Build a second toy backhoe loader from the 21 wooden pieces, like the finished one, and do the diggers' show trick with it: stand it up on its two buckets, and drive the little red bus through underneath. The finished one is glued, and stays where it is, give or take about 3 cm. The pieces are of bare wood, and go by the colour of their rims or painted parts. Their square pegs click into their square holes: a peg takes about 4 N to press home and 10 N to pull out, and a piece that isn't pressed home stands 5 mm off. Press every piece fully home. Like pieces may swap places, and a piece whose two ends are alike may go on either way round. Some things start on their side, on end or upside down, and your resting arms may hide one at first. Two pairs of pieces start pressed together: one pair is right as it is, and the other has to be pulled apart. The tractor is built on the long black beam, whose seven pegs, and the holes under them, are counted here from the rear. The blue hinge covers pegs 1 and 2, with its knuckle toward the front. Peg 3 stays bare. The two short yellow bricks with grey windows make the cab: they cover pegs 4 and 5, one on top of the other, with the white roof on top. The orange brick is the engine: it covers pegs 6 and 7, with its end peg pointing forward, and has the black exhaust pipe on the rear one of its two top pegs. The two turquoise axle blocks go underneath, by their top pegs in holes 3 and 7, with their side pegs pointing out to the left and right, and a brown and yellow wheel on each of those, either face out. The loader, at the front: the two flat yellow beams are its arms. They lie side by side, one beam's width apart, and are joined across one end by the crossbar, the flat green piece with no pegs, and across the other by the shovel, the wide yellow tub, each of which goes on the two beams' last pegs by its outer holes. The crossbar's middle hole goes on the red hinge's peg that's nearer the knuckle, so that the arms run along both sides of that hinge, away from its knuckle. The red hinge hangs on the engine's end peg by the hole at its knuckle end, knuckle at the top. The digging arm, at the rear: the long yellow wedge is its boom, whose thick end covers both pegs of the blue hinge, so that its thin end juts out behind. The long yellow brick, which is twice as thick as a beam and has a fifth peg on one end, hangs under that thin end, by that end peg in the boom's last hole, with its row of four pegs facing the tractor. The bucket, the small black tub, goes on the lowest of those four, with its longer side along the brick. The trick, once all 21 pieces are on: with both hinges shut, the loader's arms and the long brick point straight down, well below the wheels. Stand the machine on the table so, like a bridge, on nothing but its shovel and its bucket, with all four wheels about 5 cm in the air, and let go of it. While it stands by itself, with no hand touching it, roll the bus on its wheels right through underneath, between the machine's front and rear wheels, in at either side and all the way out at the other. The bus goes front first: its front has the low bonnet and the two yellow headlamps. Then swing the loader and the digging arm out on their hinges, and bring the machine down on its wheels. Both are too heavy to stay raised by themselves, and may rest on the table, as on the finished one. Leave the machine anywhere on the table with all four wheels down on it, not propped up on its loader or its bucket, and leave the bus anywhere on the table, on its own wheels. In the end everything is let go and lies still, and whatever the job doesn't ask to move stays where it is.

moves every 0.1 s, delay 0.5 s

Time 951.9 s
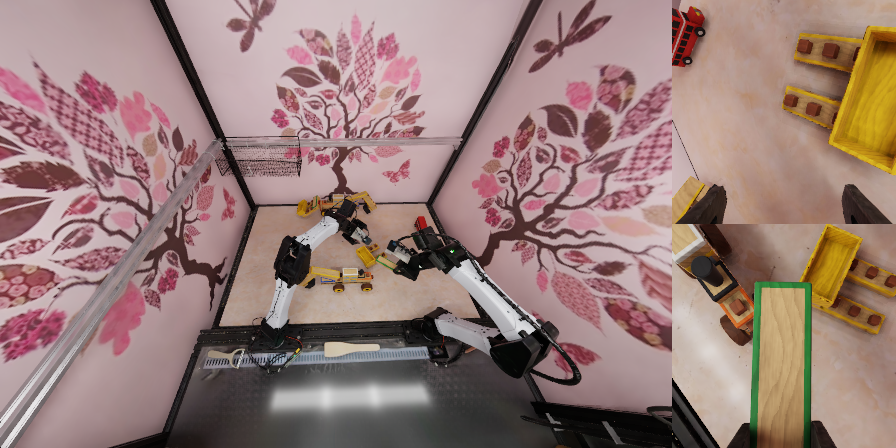C551 R557676342466591524562502578031 L532690385562578514442557442065

R504526545509512501490 L502510505503499502500
R505522534508509500490 L502511504503500502500
R507517522506506500490 L501511504503500502500
R508514517505505499490 L501510504503500502500
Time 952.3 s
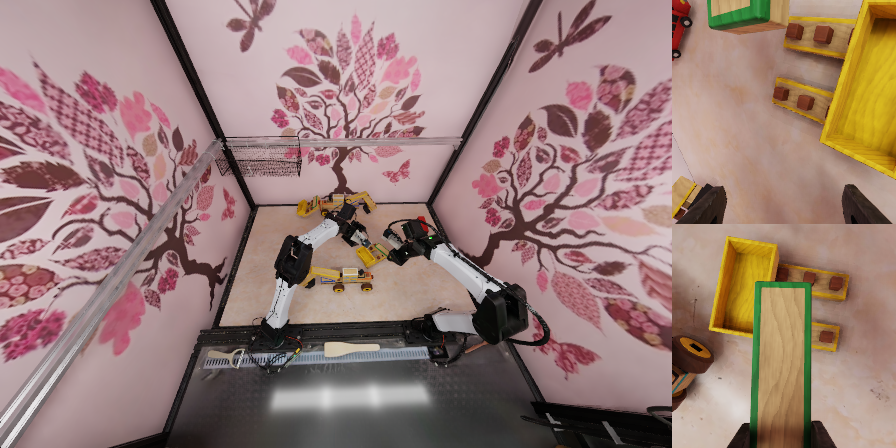C551 R558689361472591530577503564031 L532693387561577516442558443065

R508511512504504499490 L501511504502499502500
R508511510503503499490 L501510504
R508511508502503498490 L501510504
R509512507501503498490 L501510504
